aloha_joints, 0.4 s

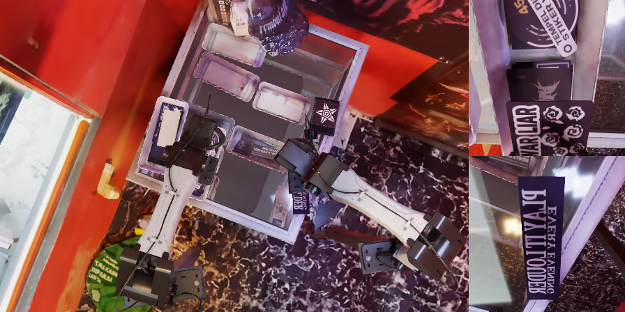R joints 45 100 75 -66 0 52, 218 -87 93, -1 0 -100, -11 -99 0, 59. L joints -25 101 76 -66 1 0, 284 177 94, -1 -1 -100, -43 -90 1, 38. Camera 188 96 1333, 9 -1 -100, -14 -99 0
[-0.433, 1.756, 1.329, -1.153, 0.010, 0.008, 0.41, 0.792, 1.746, 1.314, -1.146, -0.004, 0.904, 0.64]

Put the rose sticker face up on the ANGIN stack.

[-0.420, 1.786, 1.208, -1.018, 0.005, 0.023, 0.40, 0.792, 1.746, 1.314, -1.146, -0.004, 0.904, 0.63]
